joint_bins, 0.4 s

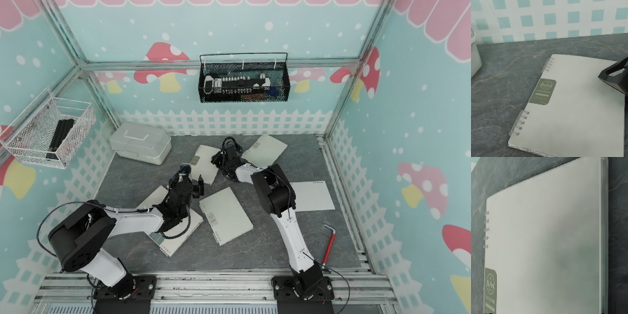R joints 29 138 94 8 -5 63, 540 17 34, 66 47 -58, -20 -63 -75, 60. L joints -43 92 37 33 -41 -10, 373 115 141, 96 2 -29, 0 -100 -7, 85. Camera -130 -79 882, 64 1 -77, 0 -100 -1

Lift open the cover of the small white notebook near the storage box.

126 122 109 179 112 156 162 128 128 128 128 128 128 228
